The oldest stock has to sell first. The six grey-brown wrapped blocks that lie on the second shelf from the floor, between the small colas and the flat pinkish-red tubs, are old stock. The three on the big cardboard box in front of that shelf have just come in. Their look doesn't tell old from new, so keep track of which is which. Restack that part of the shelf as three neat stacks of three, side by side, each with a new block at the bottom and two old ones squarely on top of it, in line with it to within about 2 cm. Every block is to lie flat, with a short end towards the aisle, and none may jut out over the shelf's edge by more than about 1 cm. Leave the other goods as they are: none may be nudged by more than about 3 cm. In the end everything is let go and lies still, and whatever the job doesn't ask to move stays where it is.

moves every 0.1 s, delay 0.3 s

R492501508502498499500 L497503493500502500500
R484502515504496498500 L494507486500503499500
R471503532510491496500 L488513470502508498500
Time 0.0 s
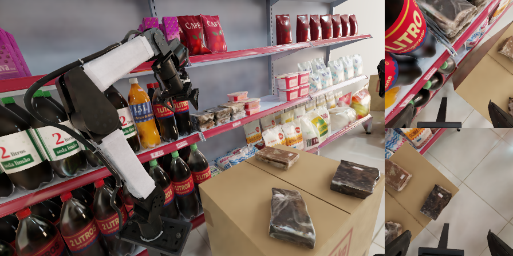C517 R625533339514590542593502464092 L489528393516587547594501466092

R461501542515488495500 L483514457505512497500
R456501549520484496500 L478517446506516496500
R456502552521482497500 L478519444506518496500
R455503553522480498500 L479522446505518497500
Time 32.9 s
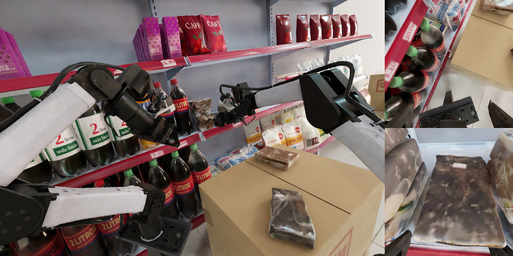C517 R529562437454549574586505550091 L473545358535582546579501438092

R567443466514504500500
R579436477518503501500
R586440487519503501500
R571448512520502501500
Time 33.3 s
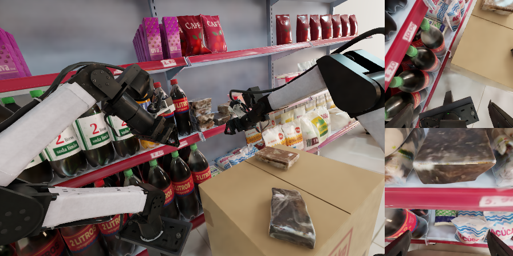C517 R539569422456555571587508548091 L473545358535582546579501438092

R551453529520501501500
R517455543520499500500
R495459553519499499500
R491461549517501499500
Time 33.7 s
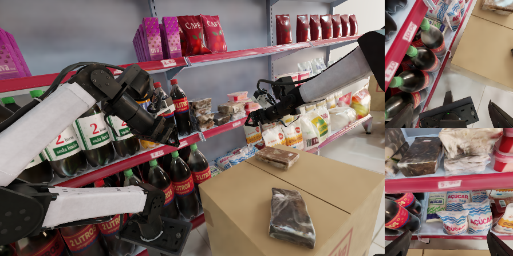C517 R561560419456546577589510545091 L473545358535582546579501438092

R491459539516502499500
R500457528515504498500
R509456523515505498500
R515458518514506497500
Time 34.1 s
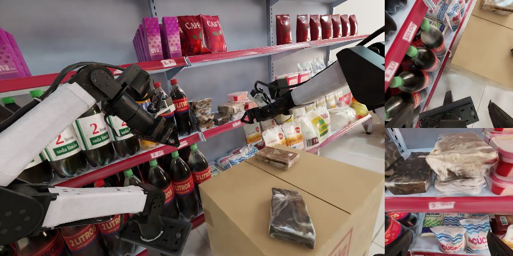C517 R557560431452539578587509549091 L473545358535582546579501438092

R517460516513506497500
R517462515512506497500
R517462514512506497500
R517462514512506497500
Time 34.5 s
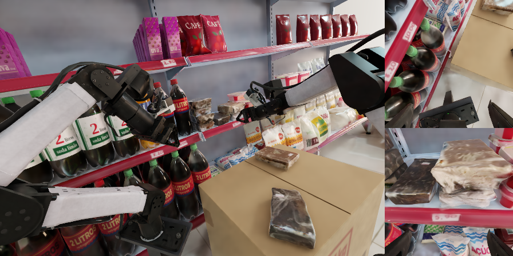C517 R554559434450536579586509550091 L473545358535582546579501438092

R517463514512506497500
R516468512511505497500
R512479507507503497500
R510489503504502498500
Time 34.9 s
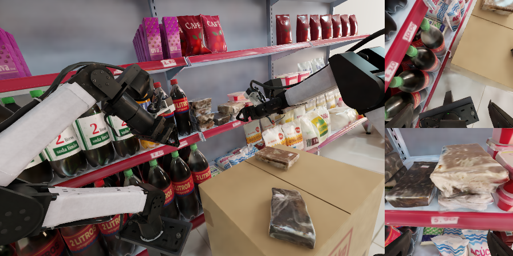C517 R554556435451534580587508550091 L473545358535582546579501438092

R508492502502501498500
R505494500
R502494499
R500498498
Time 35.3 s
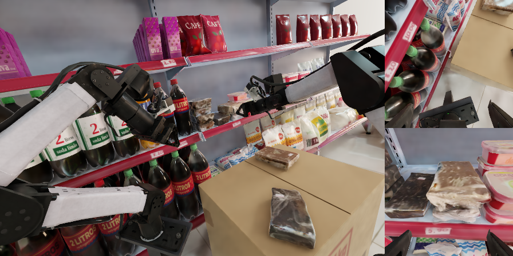C517 R556551438454530584588503548091 L473545358535582546579501438092

R499498498
R500498498
R500497499
R500497499
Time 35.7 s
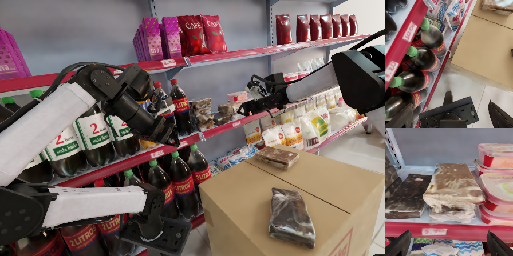C517 R558550438455529584588501547091 L473545358535582546579501438092

R500496499
R500496499
R500496499
R500496499
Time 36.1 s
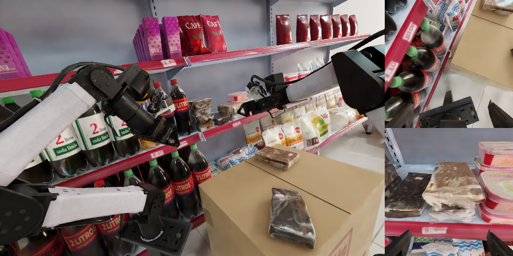C517 R558550438455530584588501547091 L473545358535582546579501438092

R500496499
R499496499
R500496499
R500497499
R500497499
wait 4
R497505502
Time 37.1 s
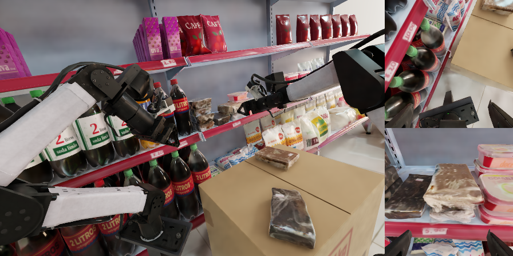C517 R558549438455529584588501547091 L473545358535582546579501438092

R494509505
R492518512
R489527519
R487536525
R486550527495501500500
R483548526495500500500
R481539524496500500500
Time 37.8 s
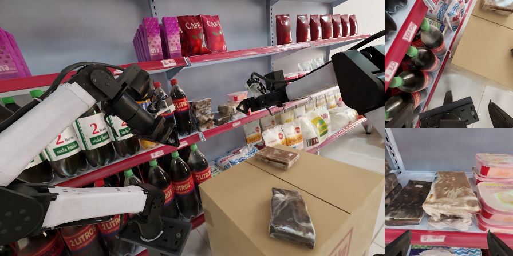C517 R557546440455525585588500547091 L473545358535582546579501438092

R480531521496500500500
R480531520496500500500
R481534519495500500500
R483539518494500500500
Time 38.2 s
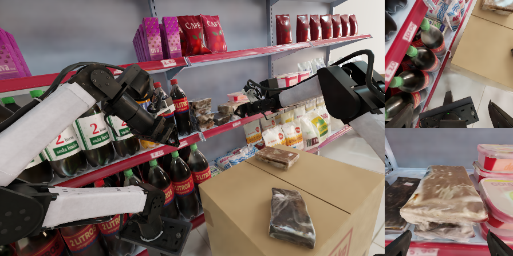C517 R555553448455526585588500547091 L473545358535582546579501438092

R485540514494500500500
R486540511494500500500
R489540508493501499500
R491537506494501499500
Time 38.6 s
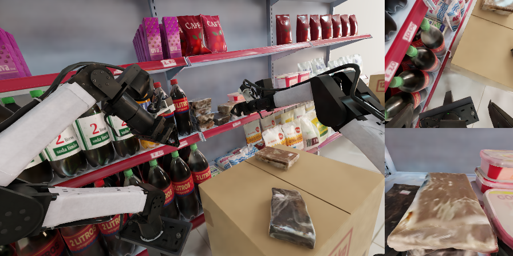C517 R552552453454524586588499547091 L473545358535582546579501438092

R492534505495501500500
R492534505495501500500
R492534505495501500500
R492534505495501500500
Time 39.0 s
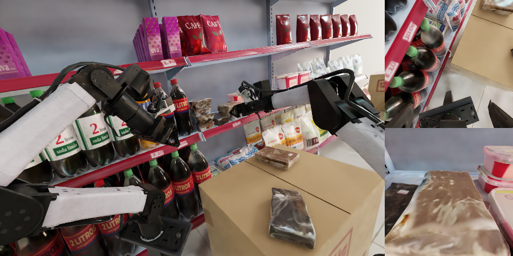C517 R551553454454525585588500547091 L473545358535582546579501438092

R493530504495500500500
R496520502497500500500
R498505501
hold
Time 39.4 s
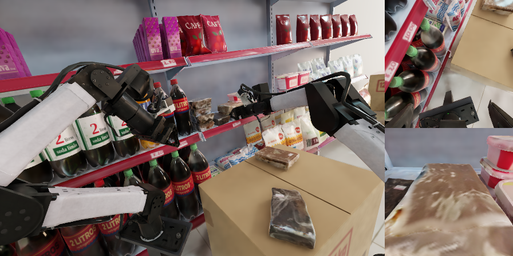C517 R550559455455528585588501547091 L473545358535582546579501438092

hold
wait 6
R500501500500500500460
R500501500500500500460
R500502500499500499460
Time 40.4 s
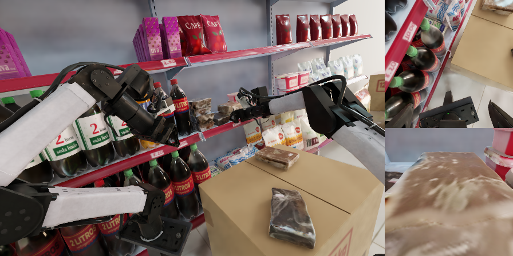C517 R549561455455529585588502547091 L473545358535582546579501438092

R501502500499500499460
R501501500500500500460
R501496500
R502492500
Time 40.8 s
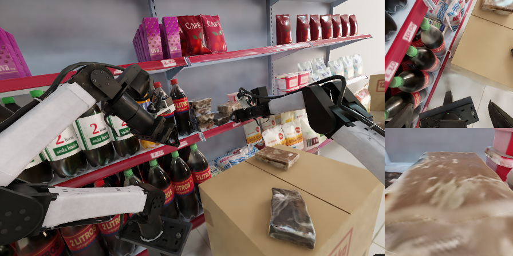C517 R549561455455528585588502547074 L473545358535582546579501438092

R508481499
R515470498
R519459486
R522448476503500500490
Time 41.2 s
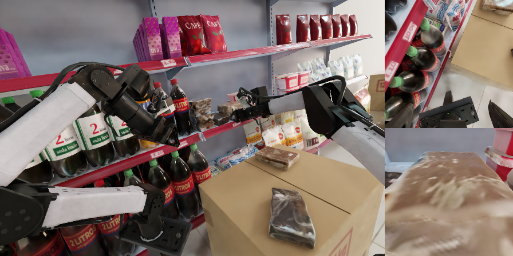C517 R549561455455529584588502547074 L473545358535582546579501438092

R527441466503500501490
R529432461505500501490
R526429465508500502490
R521426470510500502490
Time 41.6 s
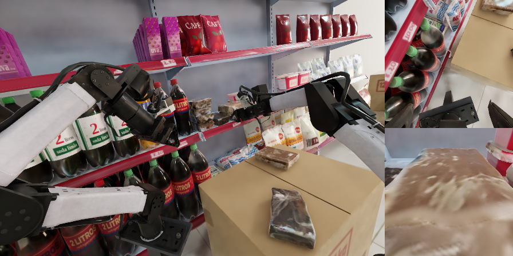C517 R551561452455535582588503547074 L473545358535582546579501438092

R514426477512500503490
R509425480513499503490
R507426484513499503490
R506426487514499503490
